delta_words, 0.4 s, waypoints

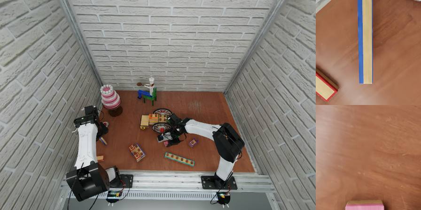R 73 856 347, -45 88 -14, -32 -1 95, 53. L -338 729 334, -20 97 16, 64 1 76, 41. Camera 889, 1 79 62, 100 -1 0

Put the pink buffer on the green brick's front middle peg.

R right 6 down 25 near 7 tipnear 1 tipright 3 open 1 L right 0 tipaway 0 close 1
